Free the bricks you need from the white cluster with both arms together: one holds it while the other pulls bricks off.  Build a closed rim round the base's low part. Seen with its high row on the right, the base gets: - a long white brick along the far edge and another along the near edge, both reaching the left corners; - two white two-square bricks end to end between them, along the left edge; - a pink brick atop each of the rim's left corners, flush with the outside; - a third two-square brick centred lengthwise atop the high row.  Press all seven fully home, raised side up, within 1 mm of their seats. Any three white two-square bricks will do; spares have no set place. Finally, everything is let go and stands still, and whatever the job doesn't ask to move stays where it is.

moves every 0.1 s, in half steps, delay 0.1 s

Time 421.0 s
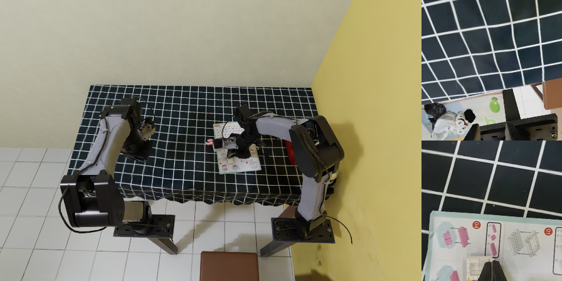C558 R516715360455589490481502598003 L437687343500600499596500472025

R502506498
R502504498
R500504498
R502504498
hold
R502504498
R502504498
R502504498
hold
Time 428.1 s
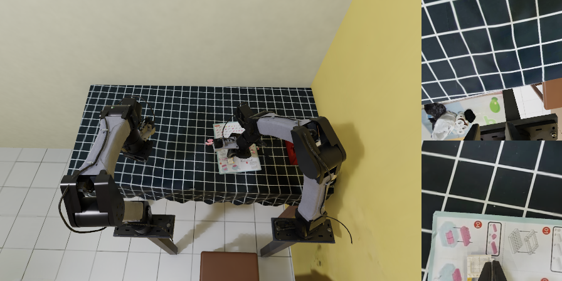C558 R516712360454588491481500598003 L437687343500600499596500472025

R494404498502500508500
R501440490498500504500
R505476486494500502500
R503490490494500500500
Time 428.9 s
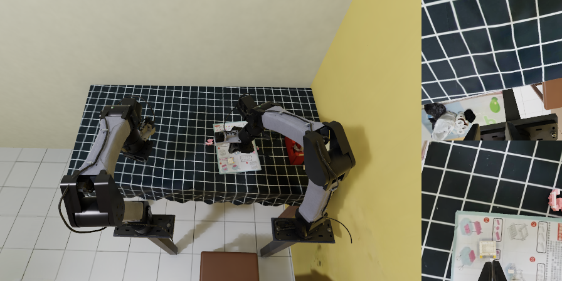C558 R517701358454588490481501598003 L437687343500600499596500472025

R500506504
R500504504
R500504502
R500504502
R500504502
R500504502
R500504502
R498504502
R498504502
R498504502
R498504502
R498504502
R498504500
R498504502
R498504502
R498504502
R498504500
R498504500
R498504502
R498504502
R498504502
R498504502
R498504502
R498504502
R498504500
R498514500
R498522500
R496520502
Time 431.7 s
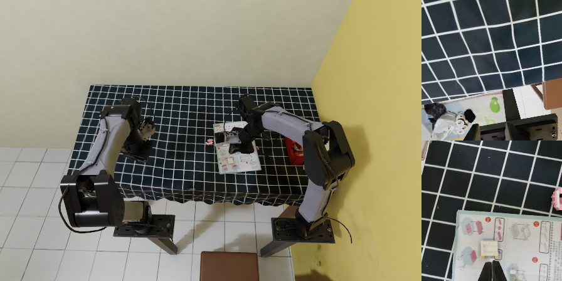C558 R517702357455589489481502598003 L437687343500600499596500472025

R496518504
R494516508
R496514508
R496516508
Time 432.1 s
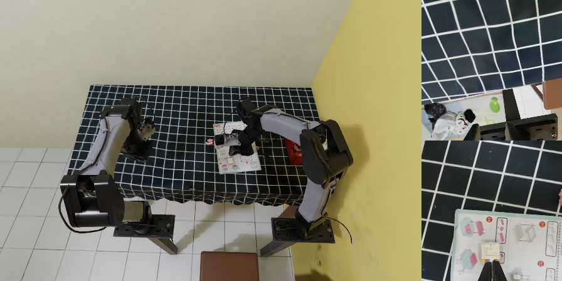C558 R517705357455589489481503598003 L437687343500600499596500472025

R496516506
R494512506
R494512506
R496512506
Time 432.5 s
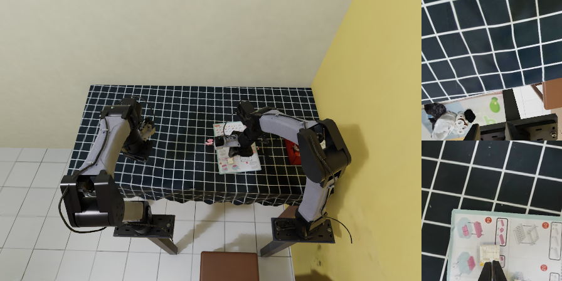C558 R517708357455589489481503598003 L437687343500600499596500472025

R496508506
R496504504
R496502504
R496500504
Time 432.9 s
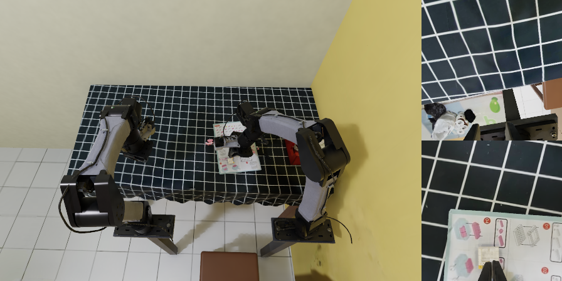C558 R517709358455589489481503598003 L437687343500600499596500472025

R498500504
R498500504
R498500504
R496500502
R496500502
R496500502
R498500504
R498500504
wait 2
R498506502
R498514504
R498518504
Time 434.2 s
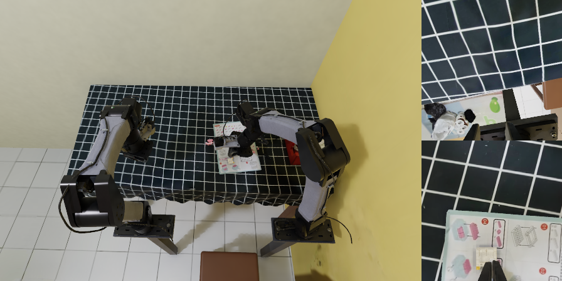C558 R517709358455589490481502598003 L437687343500600499596500472025

R498518504
R498514504
R498512504
R498512504
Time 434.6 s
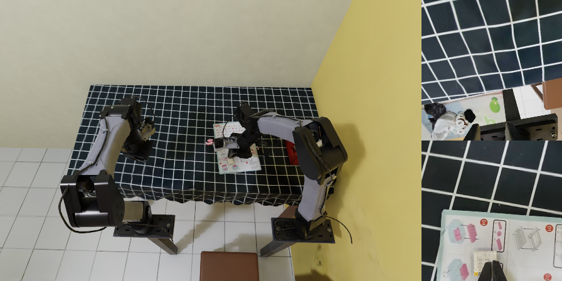C558 R516712358455589489481503598003 L437687343500600499596500472025

R498510504
R498508504
R498506504
R498504502
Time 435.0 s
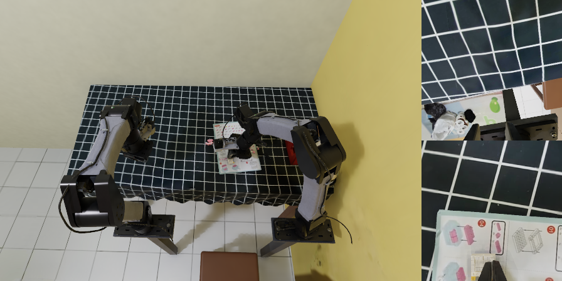C558 R516714359455589489481502598003 L437687343500600499596500472025

hold
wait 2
R500502500
R500504500
R500506500
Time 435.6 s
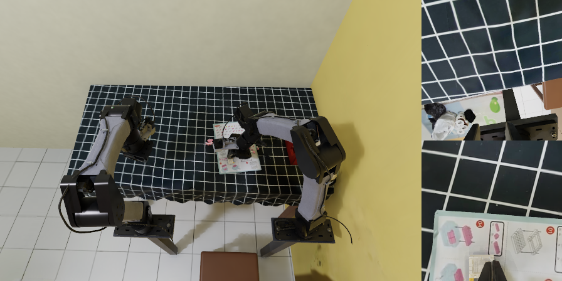C558 R516714359455589490481502598003 L437687343500600499596500472025

R500506500
R500504500
R500502502
R500502502
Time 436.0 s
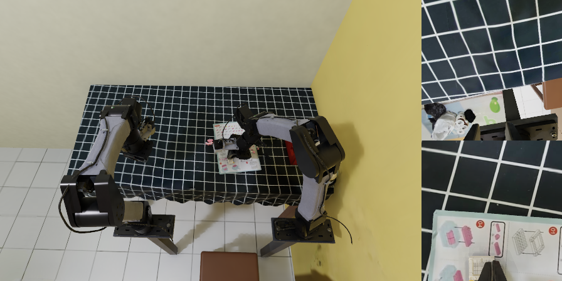C558 R516715359455588489481502598003 L437687343500600499596500472025

R500504502
R500504502
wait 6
R502500500
R504500500
R504500498
R506500498
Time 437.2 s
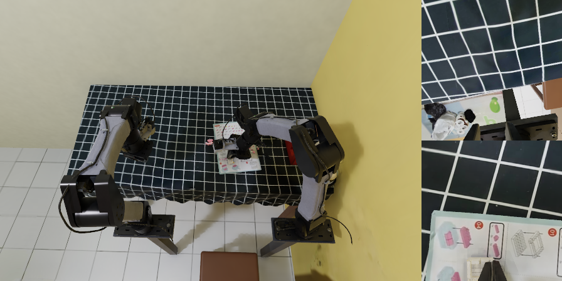C558 R516716359454588489481502598003 L437687343500600499596500472025

R506500498
R506500498
R504500498
R506500498
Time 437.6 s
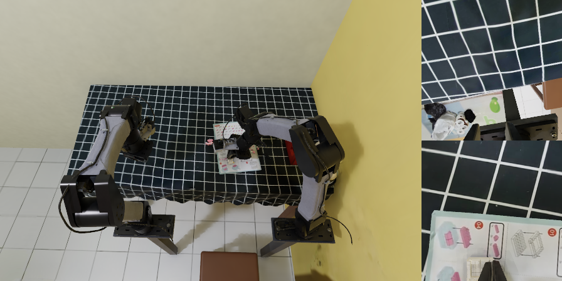C558 R516716359453588489481502598003 L437687343500600499596500472025

R506500498
R504500498
R504500498
R506500498
R504500498
R506500498
R506500498
R506500498
R504500498
R504500498
R504500498
R504500498
R504500498
R504500498
R504500498
R504498500
R504498496
R504498494498500496500
R507500488496500496500
R509500484494500496500
R509500486494500496500
R509500484494500496500
R509500486494500496500
R509500486494500496500
R509500486494500496500
R509500486494500496500
R509500486494500496500
R509500486494500496500
R509500484494500496500
R509498484494500496500
R507498484492500496500
R507498482492500496500
R507498484494500496500
R507498484494500496500
R507498484494500496500
R507498484494500496500
R507498484494500496500
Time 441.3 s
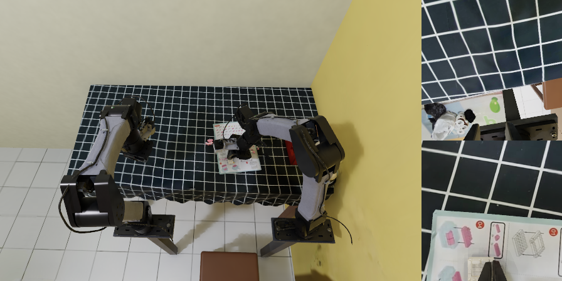C558 R516716359453588489481502598003 L437687343500600499596500472025

R505498488
R502498494
R500496498
hold
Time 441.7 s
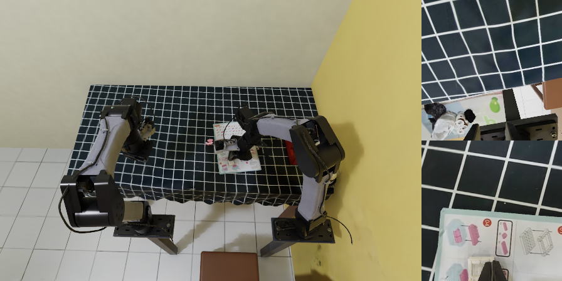C558 R517716357455588486481505598003 L437687343500600499596500472025

hold
hold
hold
hold
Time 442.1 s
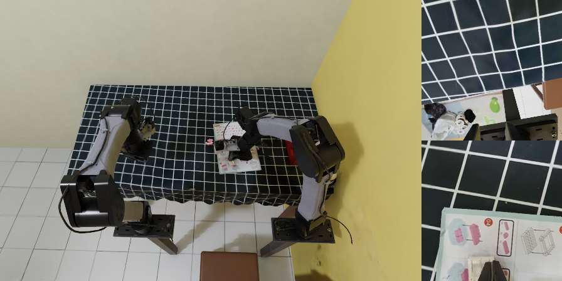C558 R517716357455588486481506598003 L437687343500600499596500472025

R500496504
R500496504
R500496506
R498496506
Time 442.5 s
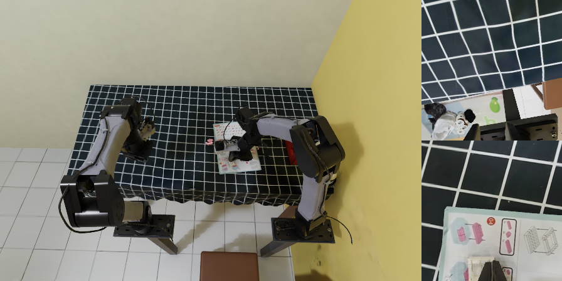C558 R517716356455588485481507598003 L437687343500600499596500472025

R498496508
R498496508
R495498514506500502500
R493498518508500502500
R495500518508500502500
R497504518508500500500
R497504518508500500500
R495504518508500500500
R495504518508500500500
R495504518508500500500
R495504518508500500500
R495504518508500500500
R495504518508500500500
R497504518508500500500
R497508514506500500500
R499510510
R502512508504500498500
R504516506502500496500
R504516506
R504516506
R502516508
R502516508
R502516508
R504516508
R504516508
R504516506
R502516502502496496500
R500514498500494498500
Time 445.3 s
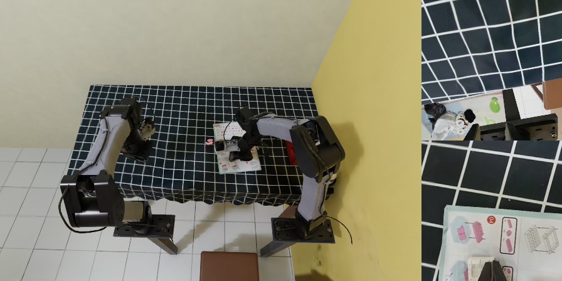C558 R518716356456589485481507598003 L437687343500600499596500472025

R502516496498494498500
R504518498498496496500
R504518498
R504518498
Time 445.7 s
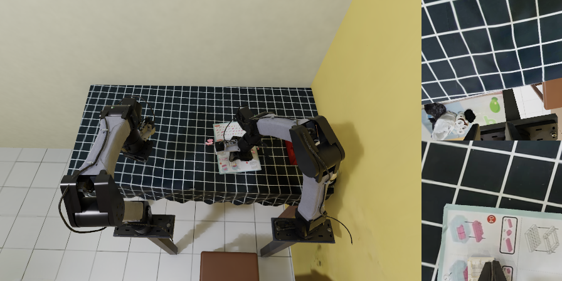C558 R518716356456589485480506598003 L437687343500600499596500472025

R504518500
R504518500
R504518498
R504518500
R504518500
R504518500
R494498506506498506500
R485478511513500517500
R485478509513500517506
R486482507511500513506
R484482507509498513500
R486480505507498510500
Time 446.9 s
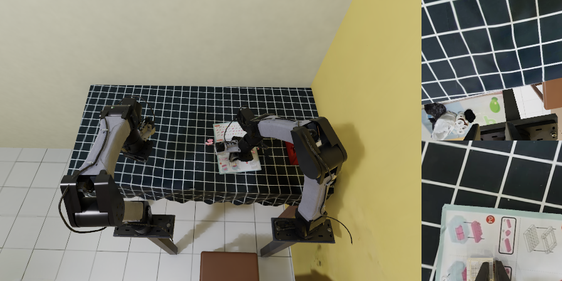C558 R518716357455588488480503598007 L437687343500600499596500472025

R488480505505500510500
R488480505505500510500
R488448505505500510500
R488414503505500510500
R486414507507498510500
R483422509507498512500
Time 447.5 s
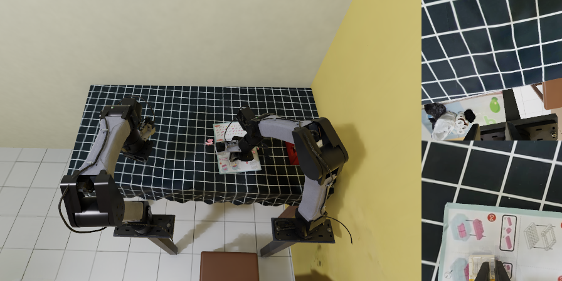C558 R518714357456589489480502598007 L437687343500600499596500472025

R484442507505498512500
R486458499501500512500
R486458501501500512500
R484458503503498512500
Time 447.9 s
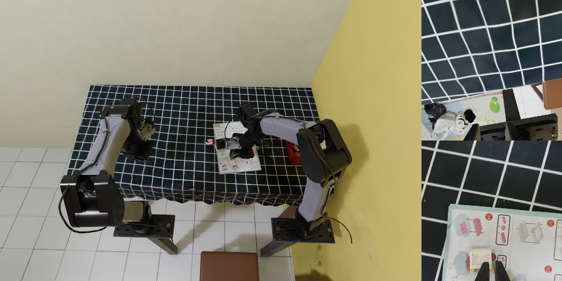C558 R518711357455589490480501598007 L437687343500600499596500472025

R484458503503498512500
R482458503503498512500
R484458505503500512500
R484458505503500512500
R484458507503500512500
R482458505505498512500
R482458505505498514500
R482458507505498514500
R484458507503500514500
R482458505503498514500
R480458505503498514500
R480458505503498514500
R480458505503498514500
R480458505503498514500
R480458505503498514500
R482458505503498514500
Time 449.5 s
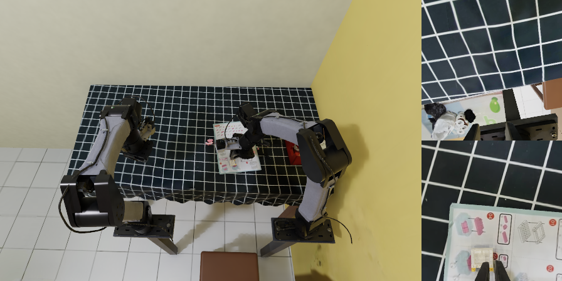C558 R518711357456589490480502598007 L437687343500600499596500472025

R482460505503498514500
R484466503503498512500
R486474499501498510500
R486478499501498510500
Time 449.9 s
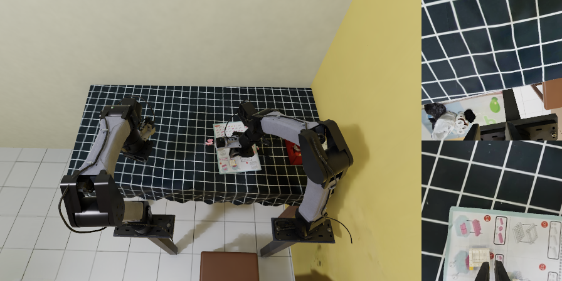C558 R518708358454588491480500598007 L437687343500600499596500472025

R486478499501498510500
R500472504500510498510
R512468509499520488510
R529468516499530478505
R543474521500536472500
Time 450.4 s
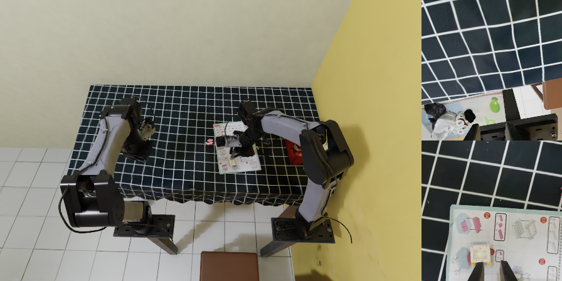C558 R519707358457590492484501599017 L437687343500600499596500472025

R557482517496540468500
R565488520496542464500
R569492520496542464500
R575496524496544462500
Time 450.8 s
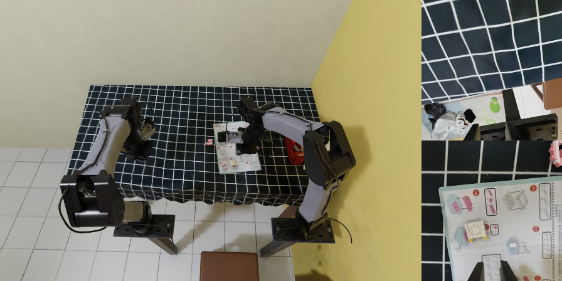C558 R525705360471596496500504600017 L437687343500600499596500472025

R575502524496542464500
R569508520496540466500
R559514515496532470500
R549524511493526476500
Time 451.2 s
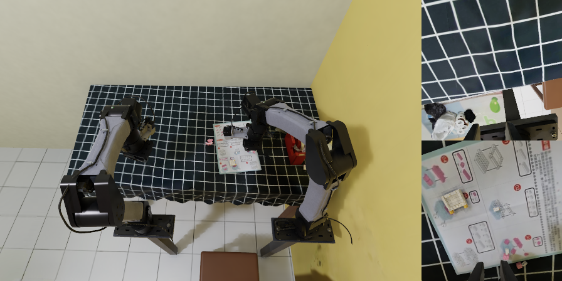C558 R535704364486599501518502598017 L437687343500600499596500472025

R540528508493522480500
R532528508495518484500
R528526508495516486500
R524526507495514488500
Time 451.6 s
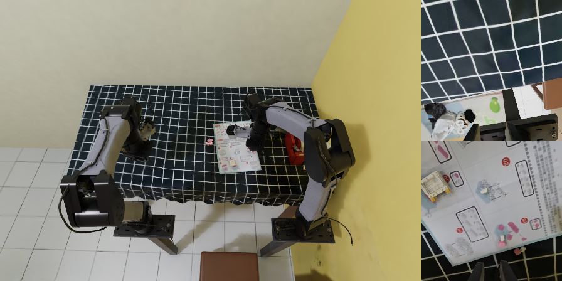C558 R540706365494600501526501596017 L437687343500600499596500472025

R526528507495514488500
R524526507497512490500
R522524507497512490500
R516520505496510492500
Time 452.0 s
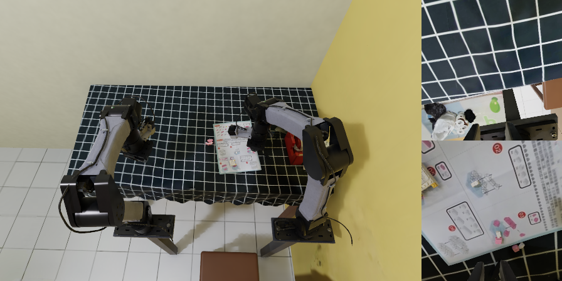C558 R542708366497600500530501595017 L437687343500600499596500472025

R512520503496508494500
R510518503496506494500
R510518503496506496500
R510518503496506496500
R508518502496506496500
R508518502496506496500
R508518502496504496500
R508516502496504496500
R508516502496504496500
R508516502496504496500
R508516502496504496500
R508516502496504496500
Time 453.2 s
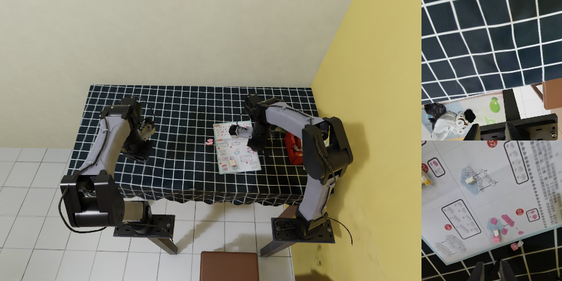C558 R543708366499600500532501595017 L437687343500600499596500472025

R508514502498504496500
R504506504
R502502504
hold
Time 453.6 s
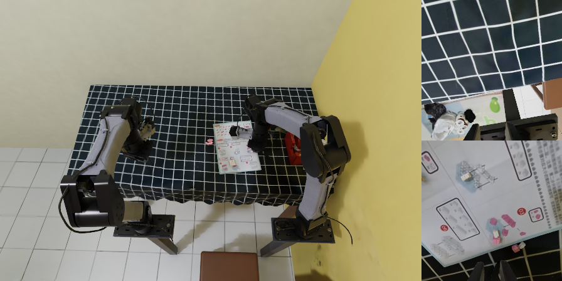C558 R544710366501600498533502595017 L437687343500600499596500472025

hold
R500508504
R500514504
R500520504
R500524506
R500524506
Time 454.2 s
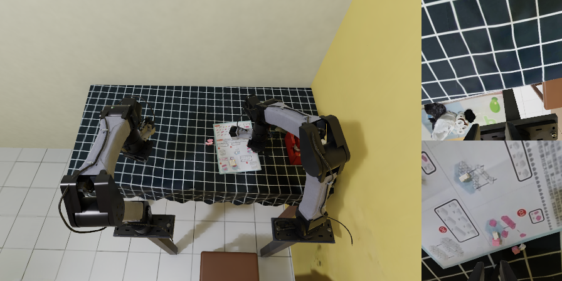C558 R544711366501600498533502594017 L437687343500600499596500472025

R502526502
R502526500
R502526498
R502524496
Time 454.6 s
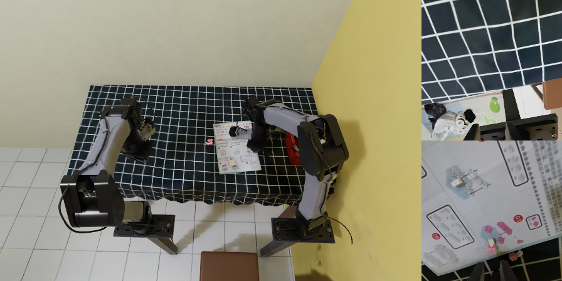C558 R543713367500600499533501594017 L437687343500600499596500472025

R502522496
R502518494
R502516496
R502516494
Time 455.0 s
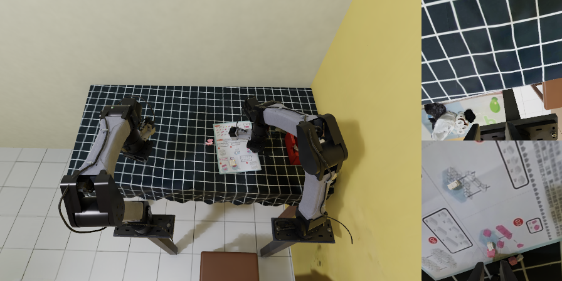C558 R543714367500600499533501594017 L437687343500600499596500472025

R502516494
R502516494
R504516494
R504516492
R502512494
R502508498
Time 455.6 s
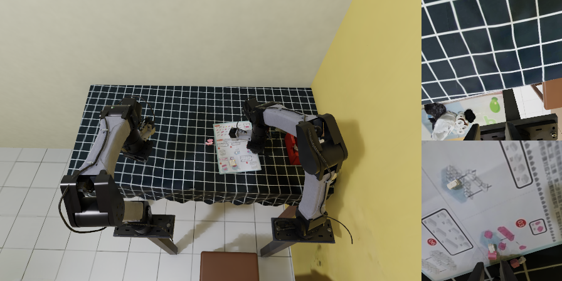C558 R544715367500600498533501594017 L437687343500600499596500472025

R502508498
R500508498
R500508498
R502506498
R502506498
R502506498
R500506498
R500506498
R500506496
R500506496
R502506496
R502506496
R500506498
R500506498
R500504498
R500504498
R500508498
R500508498
R500510498
R500512498500502500500
R502512498
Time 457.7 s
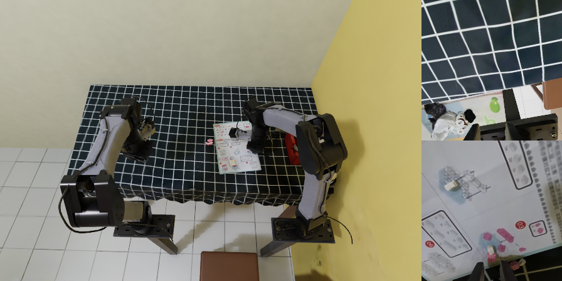C558 R544716367500600499533501594017 L437687343500600499596500472025

R502512498
R500510498
R500510498
R500510498
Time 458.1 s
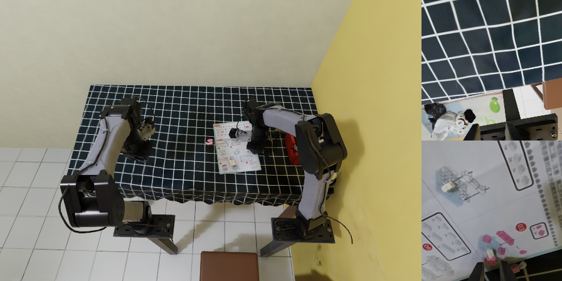C558 R544716367500600499534501594017 L437687343500600499596500472025

R500508496
R500508496
R500506496
R500506496
R500506496
R500506496
R500506496
R500504498
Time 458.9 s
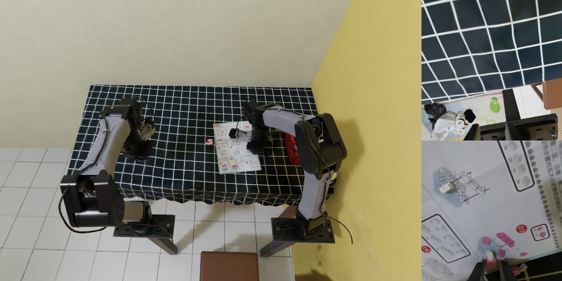C558 R544717367500600499534501594017 L437687343500600499596500472025

hold
hold
hold
hold
R500502500
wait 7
R500454500
R500410500
R500418500
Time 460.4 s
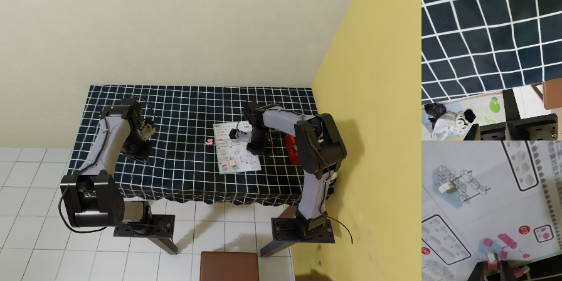C558 R544717367501600498534502594017 L437687343500600499596500472025

R500436502
R503464490
R503478490
R502484492
